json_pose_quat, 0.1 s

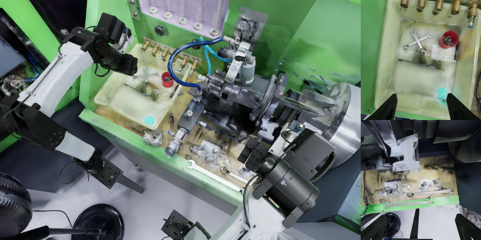R 283 -270 307, 48 2 -88, 2 -100 -1, 95. L 343 293 228, 40 10 -91, 27 -96 1, 68. Camera 45 -152 853, 34 23 -91, 56 -83 0
{"right": {"position": [0.283, -0.270, 0.307], "rotation": [0.007, -0.969, -0.010, -0.247], "gripper": 0.095}, "left": {"position": [0.343, 0.293, 0.228], "rotation": [0.023, -0.969, -0.132, -0.210], "gripper": 0.068}}

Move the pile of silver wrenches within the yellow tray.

{"left": {"position": [0.397, 0.311, 0.172], "rotation": [0.046, -0.942, -0.263, -0.204], "gripper": 0.050}}
